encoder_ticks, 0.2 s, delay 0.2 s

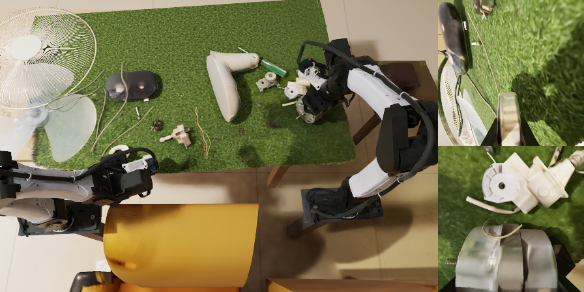R joints 7 93 59 -47 -5 -27, 305 -346 68, 15 11 -98, 57 -82 0, 75. L joints -76 81 24 -23 -49 11, 173 242 35, 77 7 -64, -63 -10 -77, 19. Camera -168 -25 1036, 34 -2 -94, -5 -100 1
2129,3105,2725,1508,1992,1739,75,1186,2973,2323,1788,1485,2178,19

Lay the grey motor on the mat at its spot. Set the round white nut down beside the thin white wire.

2129,3078,2698,1532,1975,1736,92,1192,2981,2315,1798,1473,2198,35
